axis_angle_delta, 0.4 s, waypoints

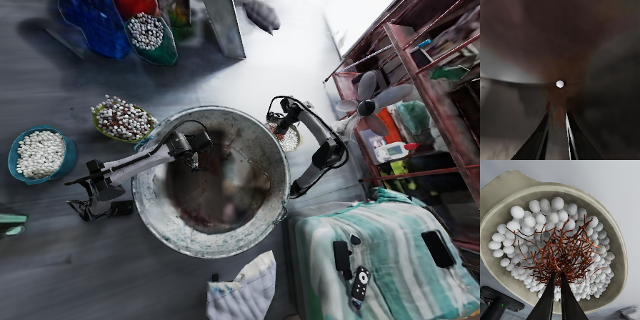R 358 -420 104, 0 -1 -100, 79 -62 1, 6. L 270 83 136, 44 -1 -90, -9 99 -5, 22. Camera 0 0 850, 24 -21 -95, -10 -98 19

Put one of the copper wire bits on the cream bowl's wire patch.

right gripper: 0.4
left position: -0.7 0.0 -2.4; rotation: 0.87 0.24 -0.42 3.9; gripper: 2.2
